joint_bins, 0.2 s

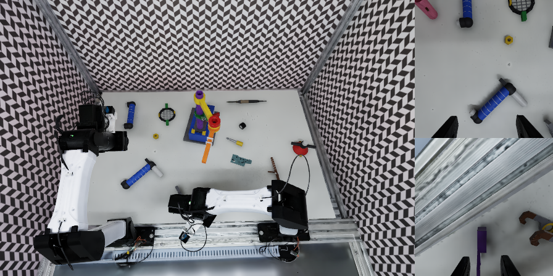R joints 80 105 74 -61 3 -63, 65 15 61, 5 -4 -100, 59 81 0, 32. L joints 4 73 79 -68 2 3, 295 318 245, 47 -1 -88, 0 -100 1, 60. Camera -92 19 943, 49 -3 -87, -3 -100 2

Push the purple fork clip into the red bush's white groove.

128 129 120 137 128 131 85 128 128 128 128 128 128 161
